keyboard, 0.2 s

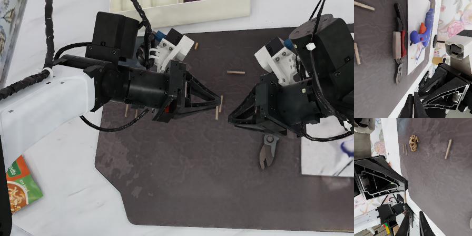R -13 606 260, -82 57 8, 56 82 -5, 15. L -55 609 296, 88 47 -4, 47 -88 -3, 3. Camera 719, -17 90 40, 98 18 0

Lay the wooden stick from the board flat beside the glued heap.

R> a3 f3 w6 l3 L> a22 f1 w16 i1 j8 x3
